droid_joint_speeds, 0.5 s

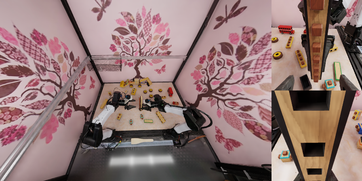R joints 32 86 39 16 -53 -26, 236 -2 152, 2 95 -31, 100 -2 0, 31. L joints -15 71 45 -13 69 36, 235 77 225, 2 -97 -24, -100 -3 1, 62. Camera -140 80 871, 64 -3 -77, -4 -100 0

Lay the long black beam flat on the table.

[0.00, 0.00, 0.00, 0.00, 0.00, 0.00, 1.00, -0.29, 0.18, 0.06, 0.42, -0.15, -0.30, 0.38]
